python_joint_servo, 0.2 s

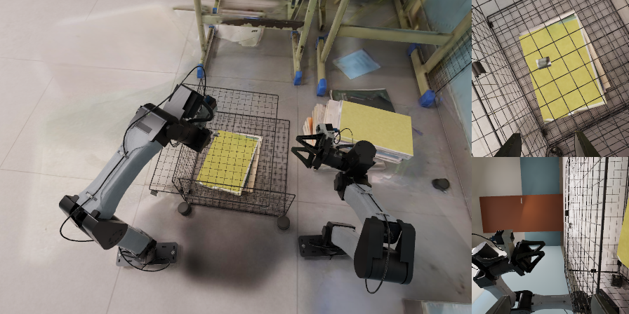R joints -11 64 22 44 -75 94, 271 -195 255, 44 90 1, -2 2 -100, 65. L joints -36 89 101 -74 0 0, 287 99 293, 37 -28 -88, -60 -80 0, 43. Camera -128 19 960, 46 -3 -89, -5 -100 0
right.servo_j([-0.186, 1.121, 0.387, 0.776, -1.307, 1.634])
right.gripper.move(0.065)
left.servo_j([-0.628, 1.555, 1.770, -1.300, 0.004, 0.005])
left.gripper.move(0.043)

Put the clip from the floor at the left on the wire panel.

left.servo_j([-0.624, 1.555, 1.782, -1.282, -0.001, 0.002])
left.gripper.move(0.044)
